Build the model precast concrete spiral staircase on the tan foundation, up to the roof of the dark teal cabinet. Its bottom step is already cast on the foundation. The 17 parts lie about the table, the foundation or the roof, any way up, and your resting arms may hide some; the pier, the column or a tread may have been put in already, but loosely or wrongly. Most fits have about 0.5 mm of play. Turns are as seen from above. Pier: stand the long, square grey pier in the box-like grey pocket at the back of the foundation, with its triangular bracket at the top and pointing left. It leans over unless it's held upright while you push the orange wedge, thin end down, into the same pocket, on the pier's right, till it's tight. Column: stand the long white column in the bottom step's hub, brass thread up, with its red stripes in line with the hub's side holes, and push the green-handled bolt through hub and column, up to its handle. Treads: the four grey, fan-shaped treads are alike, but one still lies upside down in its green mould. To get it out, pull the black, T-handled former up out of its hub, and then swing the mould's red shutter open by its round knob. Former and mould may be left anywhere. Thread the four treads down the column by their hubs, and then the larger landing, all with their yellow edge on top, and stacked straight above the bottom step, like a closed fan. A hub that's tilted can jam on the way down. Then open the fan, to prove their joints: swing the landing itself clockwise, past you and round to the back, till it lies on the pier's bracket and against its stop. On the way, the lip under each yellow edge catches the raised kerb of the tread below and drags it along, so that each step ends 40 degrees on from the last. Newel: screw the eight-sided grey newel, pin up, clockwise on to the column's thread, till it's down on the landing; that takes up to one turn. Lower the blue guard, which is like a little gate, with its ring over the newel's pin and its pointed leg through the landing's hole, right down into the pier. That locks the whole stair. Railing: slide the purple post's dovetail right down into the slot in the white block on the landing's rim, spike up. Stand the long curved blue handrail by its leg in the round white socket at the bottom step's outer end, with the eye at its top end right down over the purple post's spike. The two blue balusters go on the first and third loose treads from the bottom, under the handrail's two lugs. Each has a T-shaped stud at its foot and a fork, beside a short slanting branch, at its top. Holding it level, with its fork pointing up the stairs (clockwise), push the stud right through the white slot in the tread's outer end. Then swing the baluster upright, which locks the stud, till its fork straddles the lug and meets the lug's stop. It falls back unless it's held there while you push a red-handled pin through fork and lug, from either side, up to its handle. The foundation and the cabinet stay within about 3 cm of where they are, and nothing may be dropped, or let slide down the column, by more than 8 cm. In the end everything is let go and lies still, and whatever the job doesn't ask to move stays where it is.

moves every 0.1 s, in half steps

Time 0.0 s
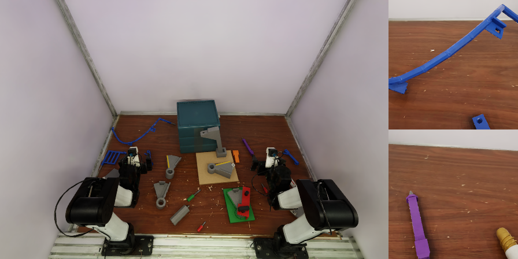C550 R586696374503524597600494498099 L427697378490521597599503510099

R500498496496500500500 L500498496496500500500
R500496493491500501500 L500498493491500501500
R499482491493500500500 L499484491493500500500
R500470493 L500470493
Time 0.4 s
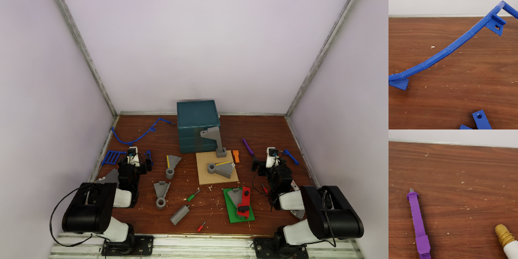C550 R586695373503526597600494498099 L427696377490523597599503510099

R500468496 L500466496
R501466497 L501464497
R499464498 L499464498
R499462498 L501464497
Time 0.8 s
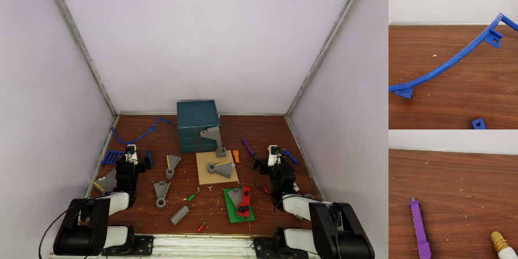C550 R586689372503526597600494498099 L427690376490523597599503510099

R500462496 L500464496
R499464494494498499500 L501462494
R497470488489496497500 L501466490491500501500
R494474483486494497500 L503470486488502500500
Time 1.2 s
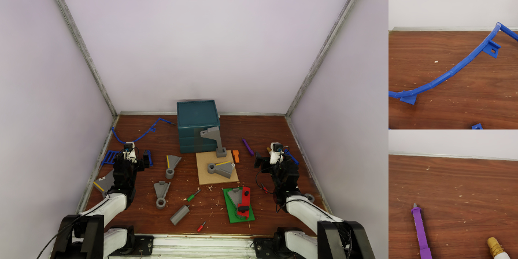C550 R585683370503527596600494499099 L427684375490524597599503510099

R488478470482490494500 L504470476484504501500
R484482458478486495500 L507474465481504500500
R483482449477484493500 L508472460478506499500
R482482448474482492500 L511472456477506497500
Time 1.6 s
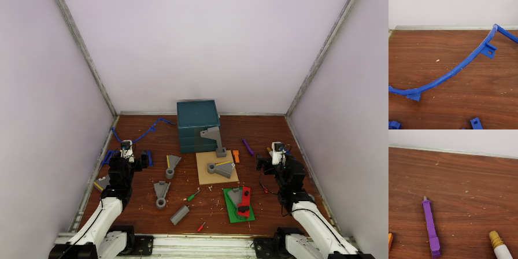C550 R584677365498533595600492505099 L428677370491529595600503509099

R483482442473482491500 L513472452476508499500
R481484439471480492500 L514472447474508500500
R481482434471480492461 L514468442473510498460
R480480430470478490461 L516464438473510498460
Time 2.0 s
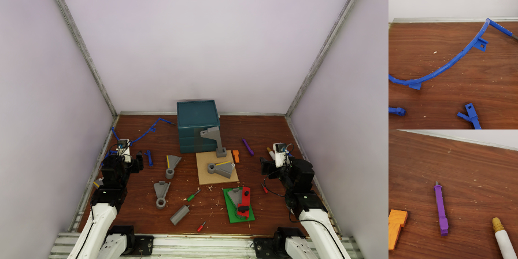C550 R582672357492542591598489513070 L429669363493536593600503506071

R478478426470478490480 L519462435471510499478
R478476422470476490500 L516462431469510500500
R476474416469476491500 L518460426468512498500
R476474411468476489500 L519458420468512498500
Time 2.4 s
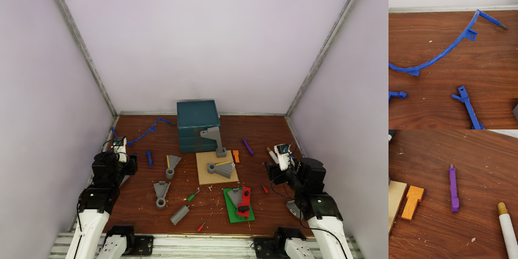C550 R579665347487552585596486524060 L430659355497546589600502502060

R474470408468474489500 L520456415468514498500
R474470404466474490500 L519454413467514499500
R474468401466472490500 L521450412467514499500
R473466399466472490500 L521448412467514499500
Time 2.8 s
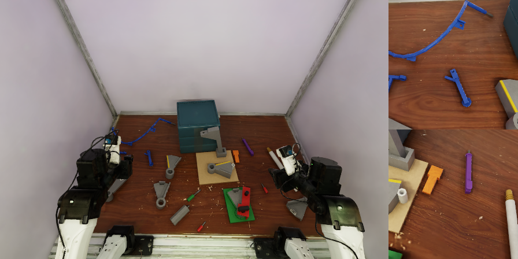C550 R577655335481561577592483535060 L433646343501553585600501498060

R474470408468474489500 L520456422469514500500
R476472416471476492500 L516464431472512501500
R481478434478482495500 L514472447479510501500
R482480452486484497500 L512474462487508501500
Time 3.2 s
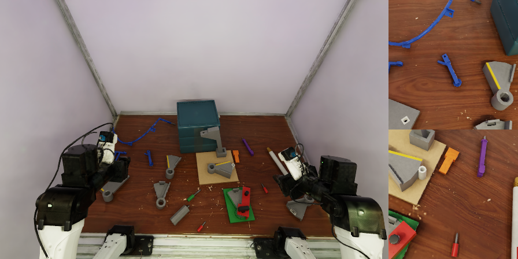C550 R575648326479569570588482544060 L435637335505560580600500494060

R486492469490488499500 L508488474491506501500
R487498480493490500500 L504498483494504501500
R489502486494492501500 L503504489
R489498490497494502500 L502500492
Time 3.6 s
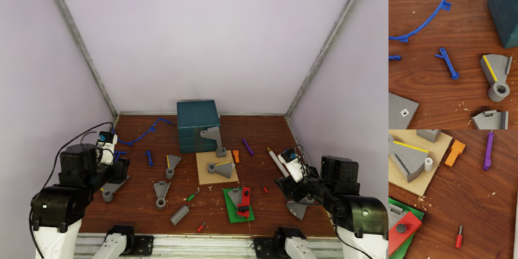C550 R575648324478571567587483547060 L435636333506563578600500493060

R490496492498494501500 L503498493
R490494492 L504496495
R493494493 L502496496
R495498496 L502496499
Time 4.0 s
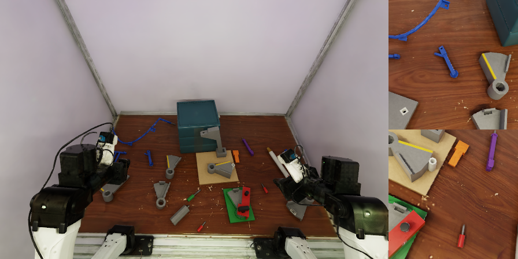C550 R574647323477571566586483548060 L435636333506563577600500492060

hold
hold
hold
hold
hold
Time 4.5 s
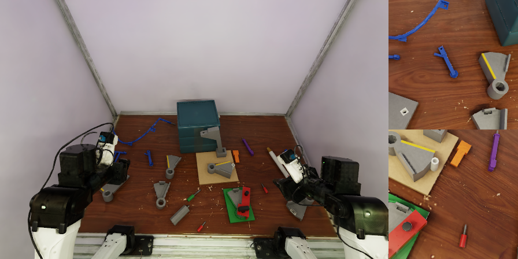C550 R573647323476571566586484549060 L436636333506563577600501491060

L500498507505492497488
L502498515510484496488
L517502525515480493493
L524508532518476491500
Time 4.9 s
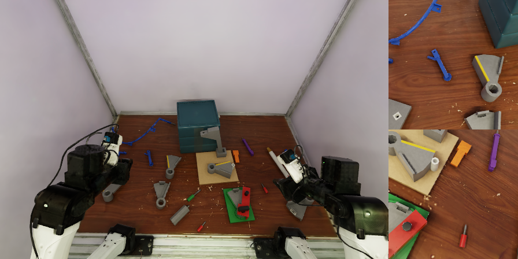C550 R573647323476571566586484549060 L440637333509562578599500489048

L534510540523472488500
L540508546528470485500
L548506548531470481500
L551504549532470480500
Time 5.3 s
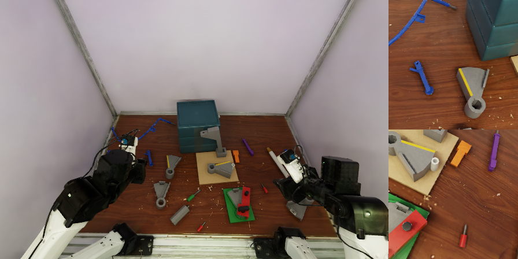C550 R573647323476571566586484549060 L451642338509555583600497491048

L554502549533470477500
L534498540526474482500
L537502538525476483500
L545504536525478483500
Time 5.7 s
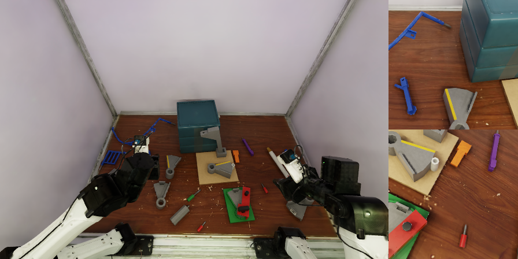C550 R573647323476571566586484549060 L460644343507547588600493496048

L566516535524484485500
L551512530522484486500
L550514532522484486500
L552516531522484486500
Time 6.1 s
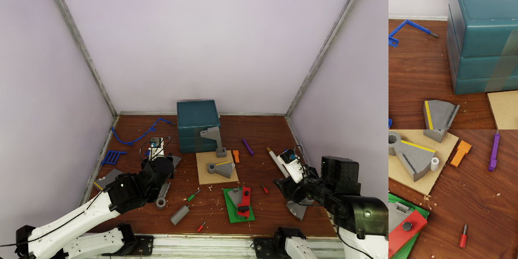C550 R573647323476571566586484549060 L471649348506541591600491498048

L559514532523486484500
L567522532522486486500
L568522534524484485500
L557516528524486485500
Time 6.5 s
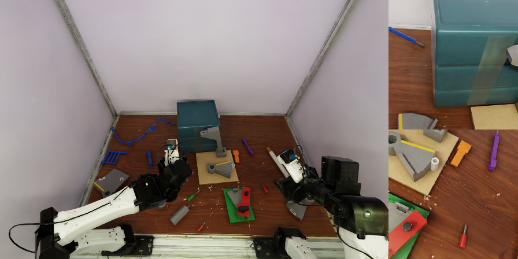C550 R573647323476571566586484549060 L483654352505534594599489499048

L557516528523484484500
L557514528523484484500
L548512525522486486500
L552516524520486487500
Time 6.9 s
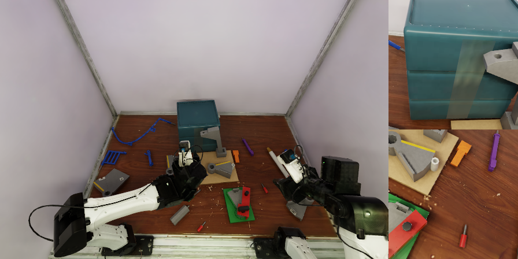C550 R573647323476571566586484549060 L494659357502526596599484502048

L552514524523486488500
L546512521520488490500
L550512521520488490500
L554506523522488486500
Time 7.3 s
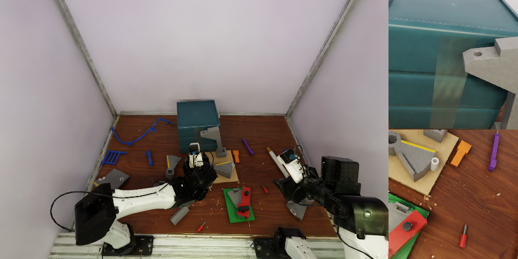C550 R573647323476571566586484549060 L503664361500519598598483504048

L546500518520488487500
L552504520520488487500
L556500522522488486500
L546496518519490486500
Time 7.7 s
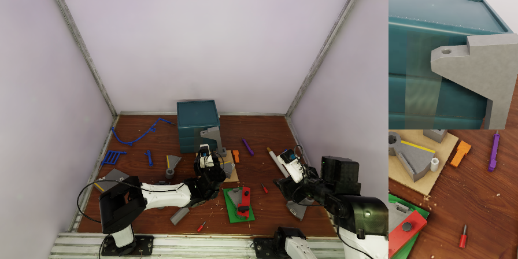C550 R573647323476571566586484549060 L513669365497511599598480505048

L551508518517490490500
L547506516517490490500
L547506516517490490500
L540512511515492493500
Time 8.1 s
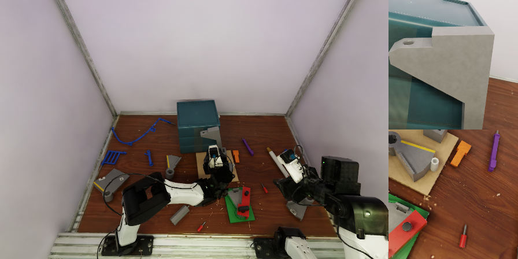C550 R573647323476571566586484549060 L521672369495505600597477506048

L530510507510492494500
L528504507509492495500
L522506505507494496500
L515508502505494497500
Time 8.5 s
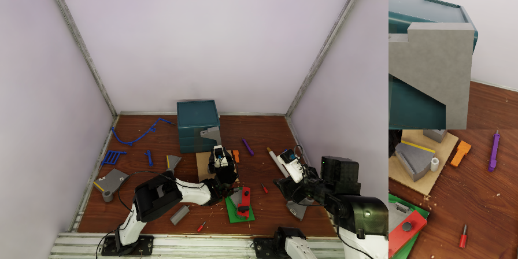C550 R573647323476571566586484549060 L526673371493500600596475507048

L512514500
L512516500503496501500
L513518499
L513520499
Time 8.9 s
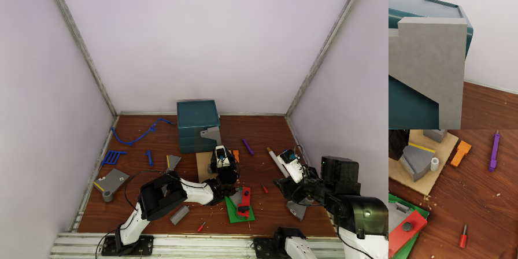C550 R573647323476571566586484549060 L528674372492499600596474508048

L512520497
L510514496
L506512494
L501510494
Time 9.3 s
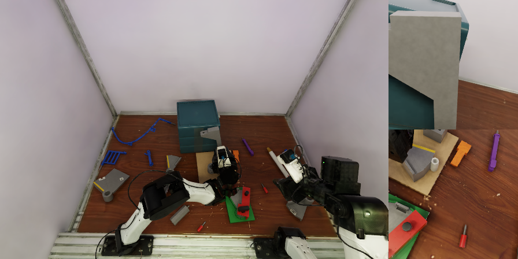C550 R573647323476571566586484549060 L529675372491499600596474508048

L501512494
L501512494
L501512494
L502512496
L501508497
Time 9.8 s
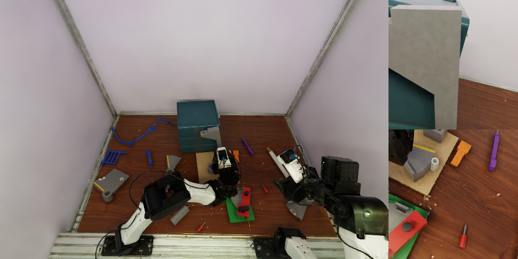C550 R573647323476571566586484549060 L529676371491499600596475508048

hold
hold
hold
hold
L501510525502500503500
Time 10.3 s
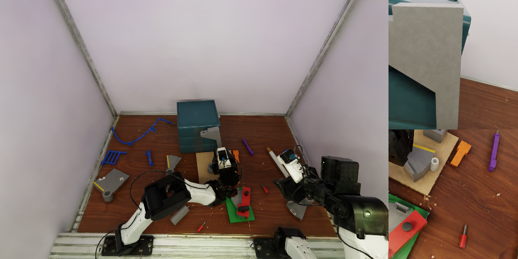C550 R573647323476571566586484549060 L529676371490499600596475509048

L501520551503500505500
L502520548503500505500
L495516557501500506500
L492506556
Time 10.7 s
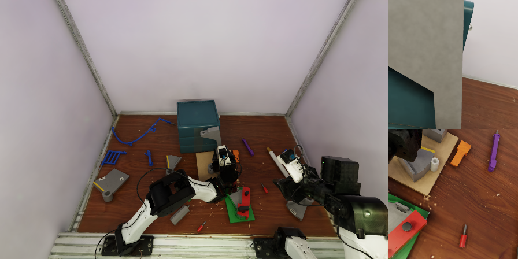C550 R573647323476571566586484549060 L529680378489498599597477510048

L499500555
L498504543
L499508536
L498508532499504506500
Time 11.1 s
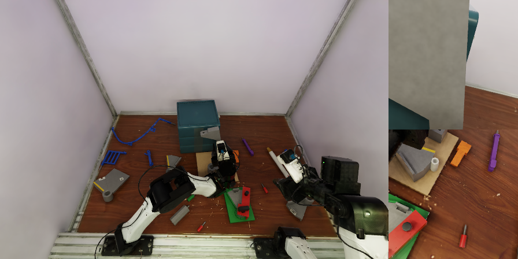C550 R573647323476571566586484549060 L529679383489497599596476510048

L499506533
L497506533
L497508525
L497510523
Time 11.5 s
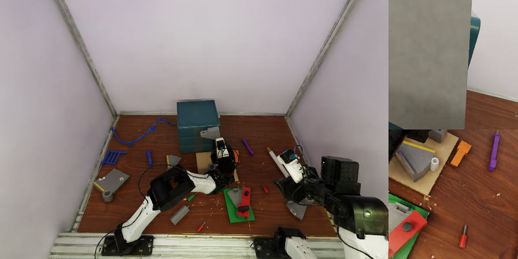C550 R573647323476571566586484549060 L529679386489496599596475510048

L499510524498500504500
L496508528
L493508528
L494508520
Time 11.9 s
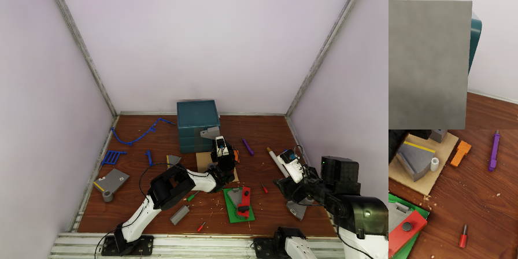C550 R573647323476571566586484549060 L528679389488496599596475510048

L495508515
L497508511
L499510510
L499510510
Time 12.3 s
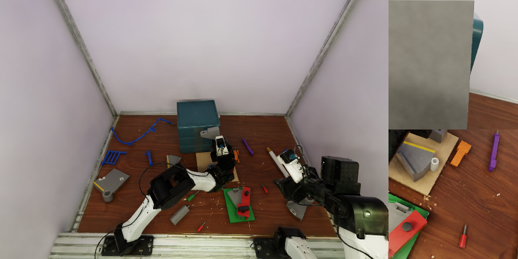C550 R573647323476571566586484549060 L528679389489496599597476510048

L498508508
L497506507
L499502503
hold
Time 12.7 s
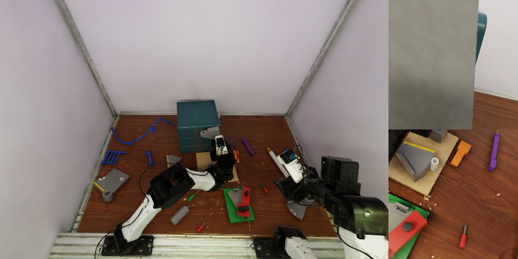C550 R573647323476571566586484549060 L528680390489497599597478510048

hold
hold
L500498500500500500460
L500500500500500500460
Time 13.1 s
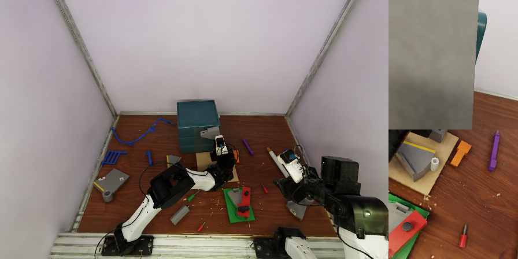C550 R573647323476571566586484549060 L528680390490497599597477509026

L500500500500500500471
L494498499501498502477
L494498499501498502478
L496500500501498502478
L496500500
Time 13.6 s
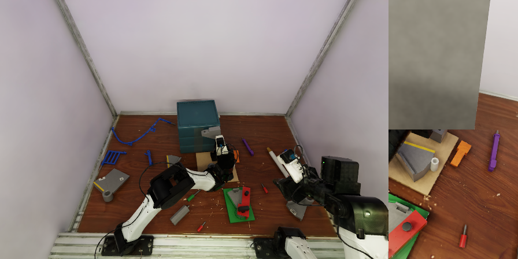C550 R573647323476571566586484549060 L529680390491497600597476508023

L496498500
L496500500
L496500500
L496500500
